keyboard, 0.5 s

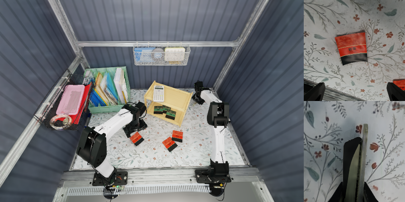R 410 849 698, 31 88 36, 69 5 -72, 22. L -105 761 363, 0 100 -1, 85 0 52, 87. Camera 881, 0 77 64, 100 0 0

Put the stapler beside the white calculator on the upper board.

R> d1 r6 w4 i1 x11
